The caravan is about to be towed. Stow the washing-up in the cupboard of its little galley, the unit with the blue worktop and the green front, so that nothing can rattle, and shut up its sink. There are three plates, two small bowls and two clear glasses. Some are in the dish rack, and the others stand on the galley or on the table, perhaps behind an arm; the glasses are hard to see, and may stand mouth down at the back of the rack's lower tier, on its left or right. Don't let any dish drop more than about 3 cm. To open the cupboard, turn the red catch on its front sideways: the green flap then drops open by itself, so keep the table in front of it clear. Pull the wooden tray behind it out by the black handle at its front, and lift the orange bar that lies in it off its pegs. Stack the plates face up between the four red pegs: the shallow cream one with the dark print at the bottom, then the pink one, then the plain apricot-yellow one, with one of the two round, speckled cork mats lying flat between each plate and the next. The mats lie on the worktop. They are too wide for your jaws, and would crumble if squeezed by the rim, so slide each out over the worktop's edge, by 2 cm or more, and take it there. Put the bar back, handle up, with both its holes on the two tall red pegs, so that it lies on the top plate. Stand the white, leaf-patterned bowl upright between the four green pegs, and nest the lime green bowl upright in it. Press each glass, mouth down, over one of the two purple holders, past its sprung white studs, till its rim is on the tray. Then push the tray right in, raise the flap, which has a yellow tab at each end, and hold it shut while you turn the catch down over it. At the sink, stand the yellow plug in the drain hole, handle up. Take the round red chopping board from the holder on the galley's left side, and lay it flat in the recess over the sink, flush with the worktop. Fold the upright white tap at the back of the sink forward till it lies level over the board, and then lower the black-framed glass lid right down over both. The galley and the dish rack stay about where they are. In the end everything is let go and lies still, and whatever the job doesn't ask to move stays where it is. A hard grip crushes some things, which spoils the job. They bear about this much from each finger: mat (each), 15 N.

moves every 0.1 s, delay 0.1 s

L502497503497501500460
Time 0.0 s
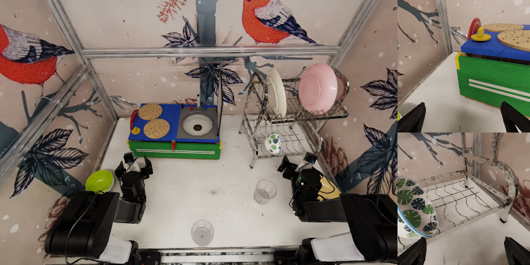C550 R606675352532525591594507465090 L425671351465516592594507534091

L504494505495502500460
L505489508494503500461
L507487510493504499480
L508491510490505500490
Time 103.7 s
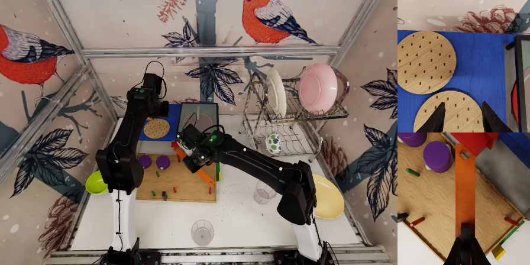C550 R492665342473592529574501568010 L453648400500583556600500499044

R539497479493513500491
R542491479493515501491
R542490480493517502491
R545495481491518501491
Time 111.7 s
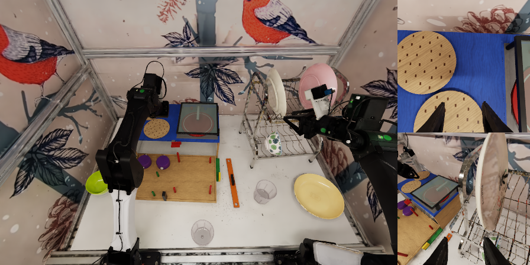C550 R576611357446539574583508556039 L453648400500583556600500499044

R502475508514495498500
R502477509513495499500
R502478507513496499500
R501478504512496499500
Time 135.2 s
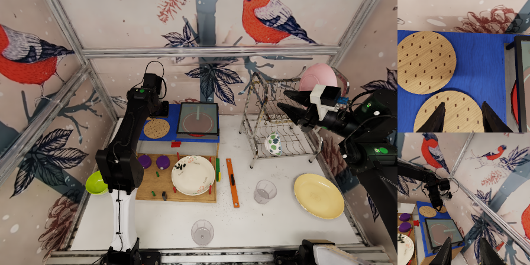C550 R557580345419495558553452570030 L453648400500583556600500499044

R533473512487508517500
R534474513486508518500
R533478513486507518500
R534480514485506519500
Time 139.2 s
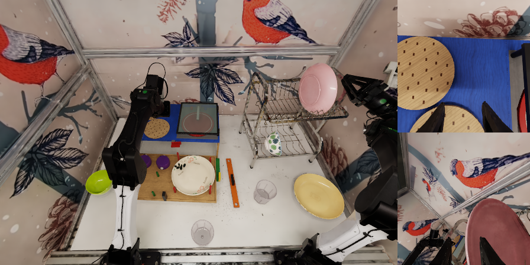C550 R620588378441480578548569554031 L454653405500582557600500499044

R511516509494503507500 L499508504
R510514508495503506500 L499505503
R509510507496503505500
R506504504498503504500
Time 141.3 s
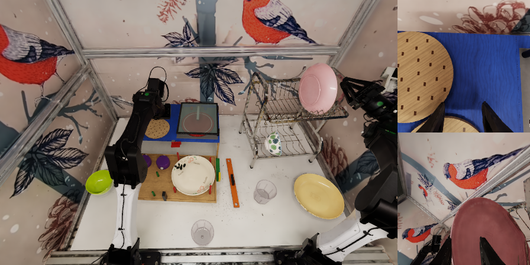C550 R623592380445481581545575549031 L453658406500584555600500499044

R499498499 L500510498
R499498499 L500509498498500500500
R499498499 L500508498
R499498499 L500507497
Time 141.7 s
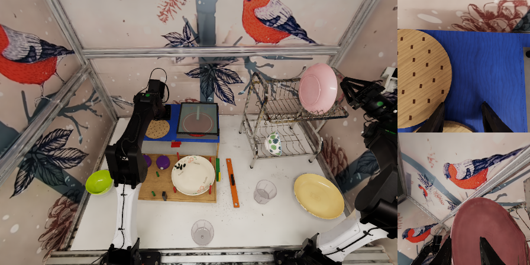C550 R623592380445481581545575549031 L454660407500584555600500499044

R499498499 L500507496
R499498499 L500507496497500500500
R499498499 L500507496497500500500
R499498499 L500507496497500500500
R499498499 L500507496
R499498499 L500507496
R499498499 L500507496
R499498499 L500507496
R499498499 L500507496
R499498499 L499507496
R499498499 L499507496
R499498499 L500507496
R500498499 L499508491495500500500
R499498499 L499509486492500500500
R499498499 L499509481491500500500
L498509476489500501500
L498509472487500501500
L498508470486500501500
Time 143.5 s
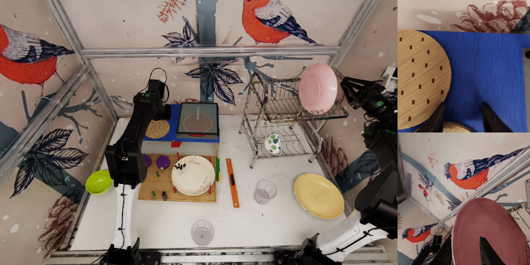C550 R623592380445480581546574549031 L454660407501584555600500499044

L498508468486500501500
L497507466485500501500
L497507466485500501500
L497507465485500501500
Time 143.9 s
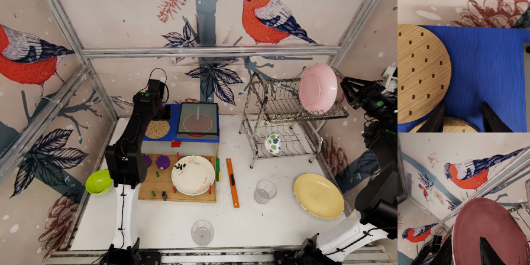C550 R623592380445480581546574549031 L454660405501585553600500499044

L498507465485500501500
L498507468486499501500
L498507471487499501500
L498507473488499500500
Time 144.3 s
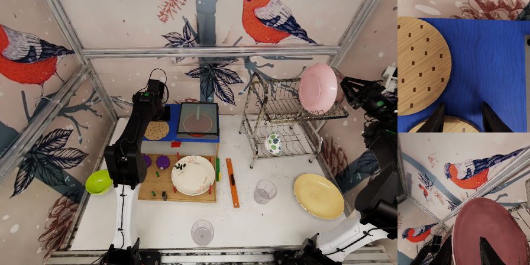C550 R623592380445480581546574549031 L453660403501586550600500498044

L498506473488499500500
L498507473488499500500
L498507475489499500500
L499507478490499500500
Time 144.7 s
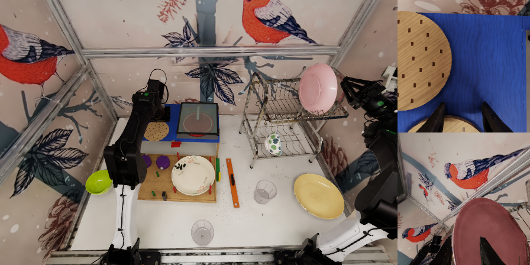C550 R623592380445480581546574549031 L453660401501588548600500498044

L499507481491499500500
L499507484492499500500
L499507487494499500500
L499507490495500500500
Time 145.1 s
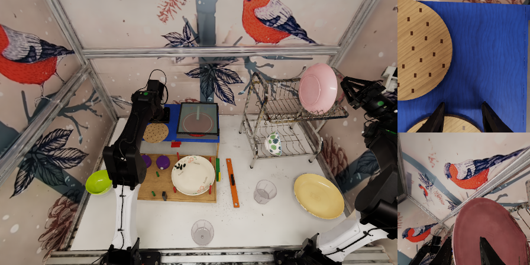C550 R623592380445480581546574549031 L453660398500589545600500498044

L499507492495500500500
L500507494496500500500
L500506495496500500500
L500507496497500500500
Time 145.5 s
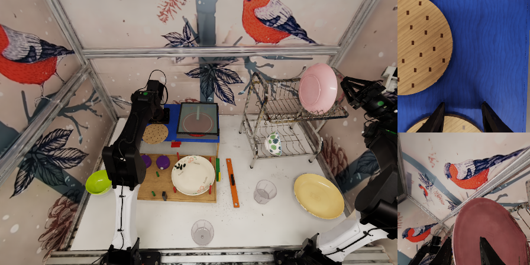C550 R623592380445480581546574549031 L453660397500590544600500499044

L500506496
L500507497
L500506497
L500506498
L500506498
L500506497
L500506498
L500506498
L500506498
L500506498
L500499508503500500500
L501492518507500500500
L501477514509500500500
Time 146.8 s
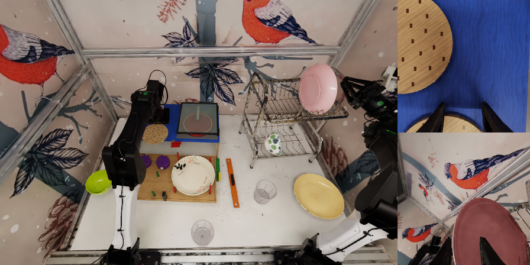C550 R623592380445480581546574549031 L453660397500590543600500499044

L501463511512499500500
L503456498512494494495
L505450489513489489495
L507433479518486484492
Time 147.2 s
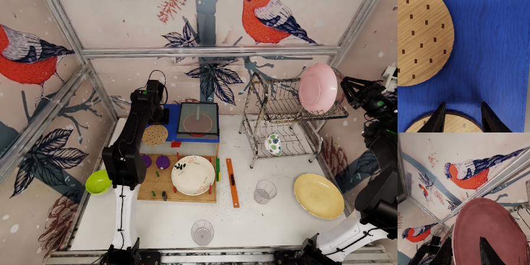C550 R623592380445480581546574549031 L453660393500592539600499502041

L510418480524485481492
L509422501528489486495
L508431521529493490500
L508430521532493490500
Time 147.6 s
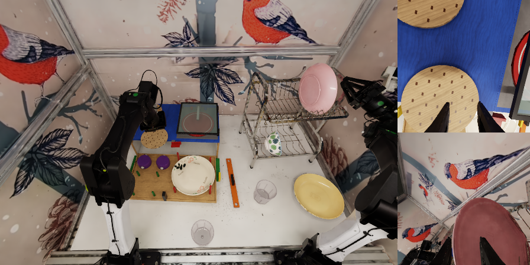C550 R623592380445480581546574549031 L454649378507592539598486515032

L508424508533492488500
L506424509532493490500
L506423519533496492500
L507419518536496491500
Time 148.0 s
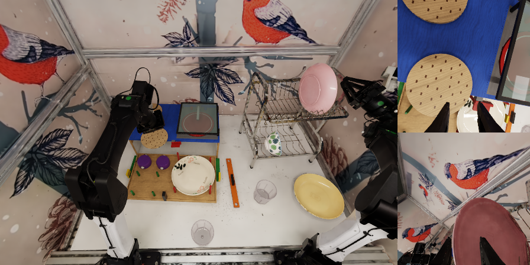C550 R623592380445480581546574549031 L454642373510588547595477522032

L508419508537494489500
L507424509534495490500
L507425517533497493500
L507420517536497491500
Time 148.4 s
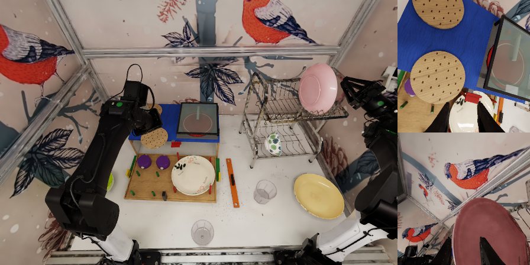C550 R623592380445480581546574549031 L455633368513581557592468525032

L507418507538495489500
L506422507535496490500
L505422513534498493500
L505418514537497491500
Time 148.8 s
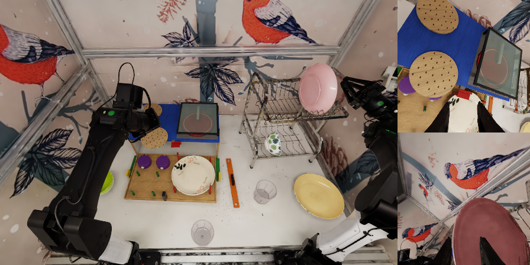C550 R623592380445480581546574549031 L455626363515574566588459525032

L504418506538496488500
L504422505536496489500
L504422510534498492500
L505430518531499495500
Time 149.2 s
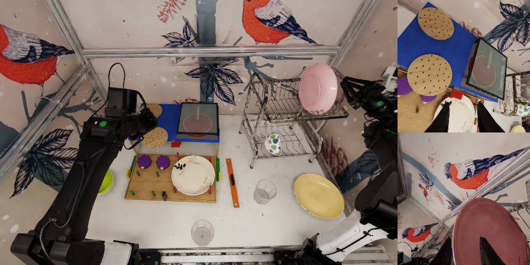C550 R623592380445480581546574549031 L455620360517565574584451524032

L504431512532498492500
L504424503537496488500
L503422502536497489500
L503419507535498492500
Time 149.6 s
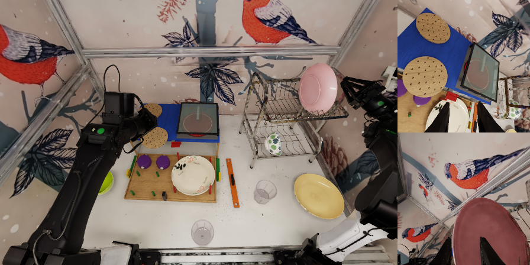C550 R623591380445480581546574549031 L456618358518559579580444524032

L503425514532499495500
L502429510533498491500
L501425503538496487500
L501426502536496488500
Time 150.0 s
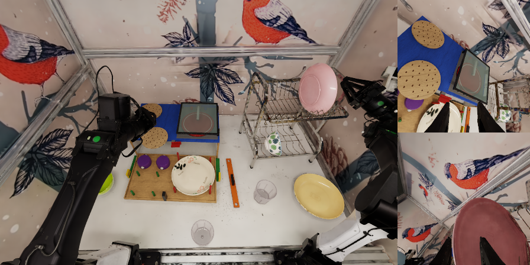C550 R623591380445480581546574549031 L456615358519551584576438521032

L502421504535498491500
L502421509532499494500
L501428507534497491500
L499431504537495486500
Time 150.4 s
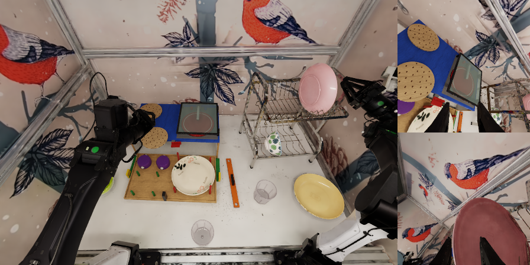C550 R623592380445480581546574549031 L456612357520542589570431517032

L498435504539494482500
L496432506541493480500
L496425508539494484500
L496421506536495489500
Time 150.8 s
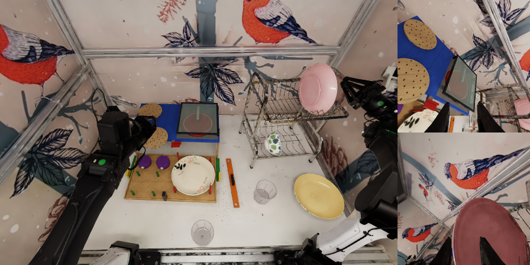C550 R623592380445480581546574549031 L456617357520533592560422515032

L497417504534496493500
L496421502531497495500
L496427500529497497500
L495439502530496492500
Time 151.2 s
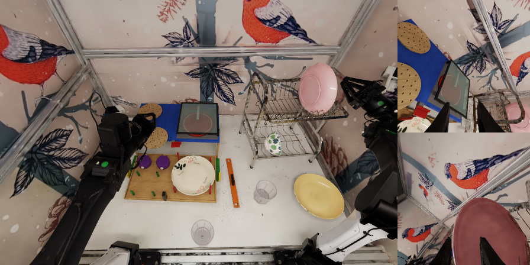C550 R623592380445480581546574549031 L456614358520526595556418511032

L494451506530495487500
L494474510527495484500
L494489515523495482500
L493493515522494482500
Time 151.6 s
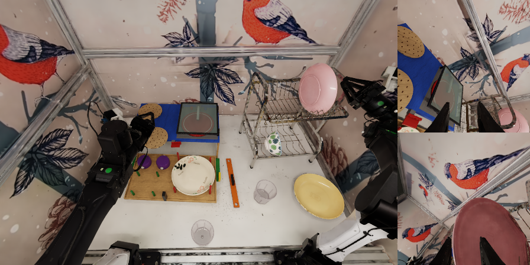C550 R623592380445480581546574549031 L455615359517515597548412505032

L493491515522495482500
L494482512522495485500
L493482508522495486500
L492484506521495486500
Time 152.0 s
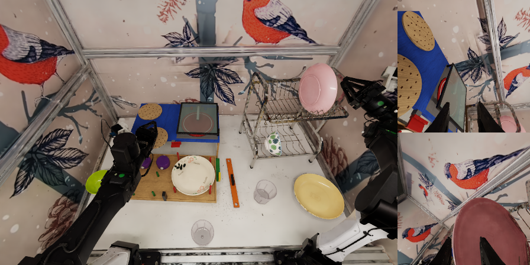C550 R623592380445480581546574549031 L455629362514513598535407507032

L491493504519495486500
L490498502517495486500
L489498500516495487500
L488496499516494488500
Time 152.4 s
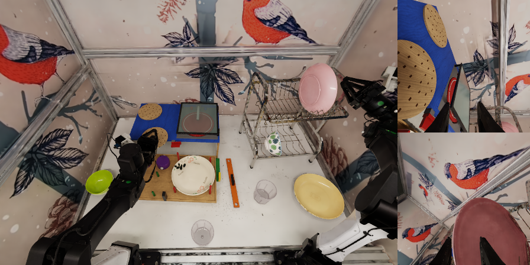C550 R623592380445480581546574549031 L453642362511514598525404510032

L491481501518496491500
L491482501517496491500
L490486501517495490500
L490495500515495490500
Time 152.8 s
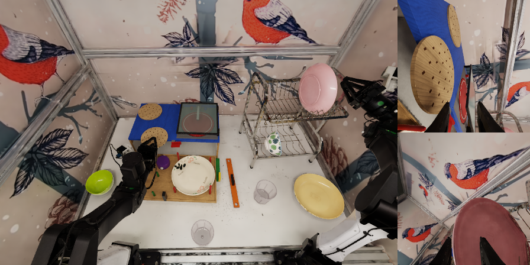C550 R623592380445480581546574549031 L451652360509515599517402513032

L492490501515496492500
L492481502517496493500
L492473504518496493500
L492476503517496494500
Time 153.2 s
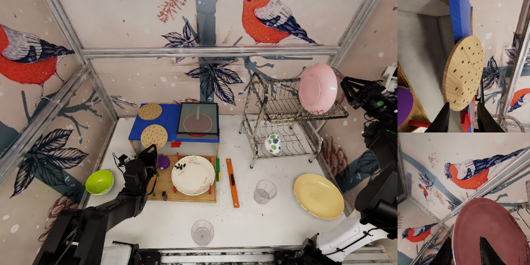C550 R623592380445480581546574549031 L450662359507518598510402517032

L493477503516497494500
L494476503516497495500
L495474504516497496500
L495472505516498496500
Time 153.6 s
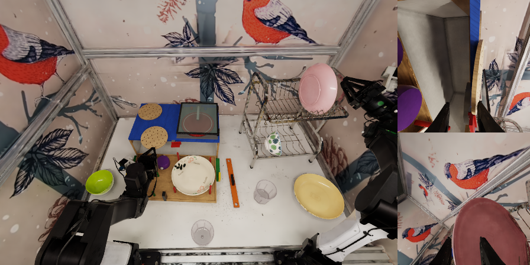C550 R623592380445480581546574549031 L448666358505518598506402518032

L495473505516498497500
L495474504516498497500
L496474504515498497500
L496471504515498497500
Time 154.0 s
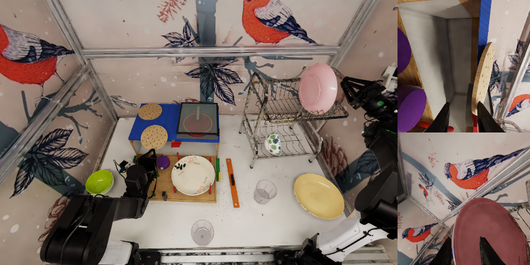C550 R623592380445480581546574549031 L448669358504519598503402519032

L496467505516498498500
L496467505516498499500
L496468505515498499500
L496469505515498499500
